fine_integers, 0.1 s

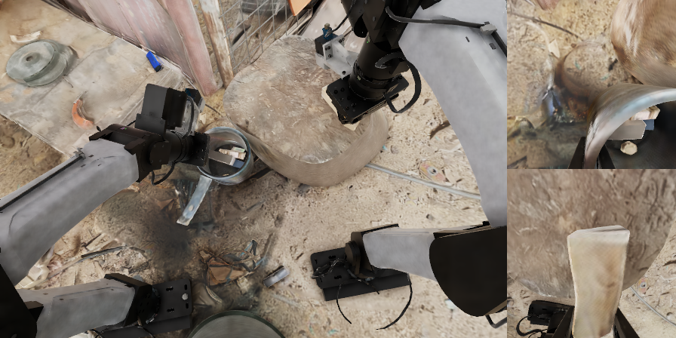R 239 -235 226, 12 -6 -99, 32 -94 10, 35. L 309 64 88, 43 -25 -87, -43 -90 5, 11. Camera -12 -33 643, 40 -2 -92, -18 -98 -5
23948,-23518,22649,30136,5052,1652,3498,30944,6434,8835,28239,-6158,7293,1117

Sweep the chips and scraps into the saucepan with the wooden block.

22022,-26267,22561,30107,5141,1365,2758,30188,6890,8848,28007,-6213,7397,0
